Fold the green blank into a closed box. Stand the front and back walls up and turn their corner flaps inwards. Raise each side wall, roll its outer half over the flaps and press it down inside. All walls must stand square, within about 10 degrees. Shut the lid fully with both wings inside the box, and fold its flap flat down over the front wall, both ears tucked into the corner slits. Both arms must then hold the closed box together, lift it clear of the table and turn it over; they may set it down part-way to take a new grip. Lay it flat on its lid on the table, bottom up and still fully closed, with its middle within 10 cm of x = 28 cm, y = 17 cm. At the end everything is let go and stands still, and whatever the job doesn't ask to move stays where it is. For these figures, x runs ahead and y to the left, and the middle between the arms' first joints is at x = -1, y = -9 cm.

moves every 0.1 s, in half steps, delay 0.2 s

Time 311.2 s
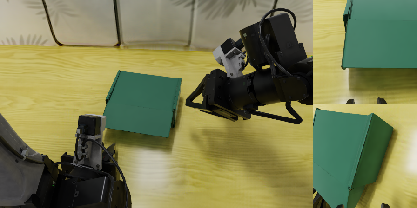C549 R523609348435566536575564518033 L476624333519536591598500479025

R486476529524436522492 L555496488510496514500
R484472521520450520500 L541494491511496512500
R490480515519450519492 L546492491510496511500
R496484514516450520493 L548492488511496512500
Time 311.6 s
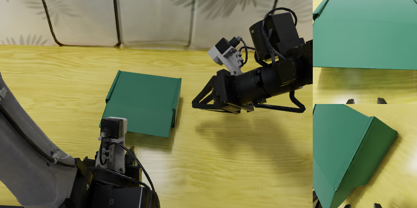C549 R523611353423561521563566540020 L488624330518536591598501480025

R496486517512460518500 L543494489511498512500
R497488512511462516494 L540494490511498512500
R497486505511462516494 L531494492511498512500
R501488510508466517500 L534494491511498512500
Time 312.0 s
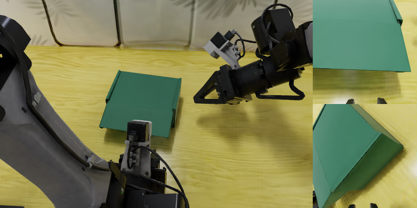C549 R523611356419557511554566552012 L496624329518536591598501481025

R502488508506470516500 L531492492511498512500
R503490507506468516492 L520494494511498512500
R503490509505466518492 L511494498511498512500
R506492509505468518500 L506494499511498512500
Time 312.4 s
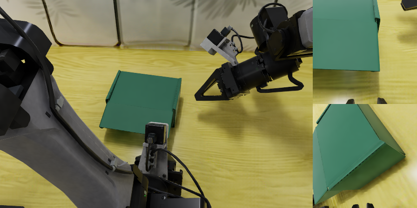C549 R523612360416555501543564563000 L503624328517537591598501481025

R503490502501474517500 L503494499512498510500
R501488491499482516500 L507494500511498509500
R499484490497488515500 L509494501511498509500
R500484493496494514500 L512494500511498509500
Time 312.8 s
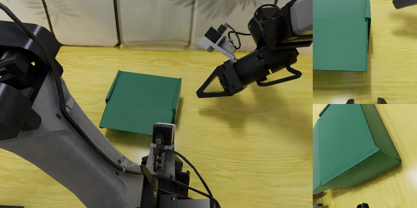C549 R524613362416553494535563569000 L505624328517536592598501481025

R498484499496496514500 L508494503511498509500
R499484502494498513500 L501496503511498512500
R498486503495500511500 L494496501511498512500
R498490499497500508500 L496494500511498512500
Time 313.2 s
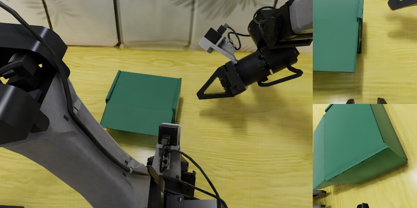C549 R524612361414550491531565570000 L507624328518536591598500481025

R497494498 L494494501511498512500
L494494501511498512500
L492496502510498511500
L492496502507500507500
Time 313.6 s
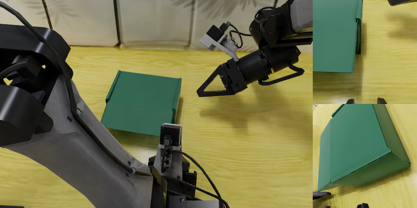C549 R524611361413547491528566569000 L507624328516534593598504482025

L496496500
hold
hold
hold
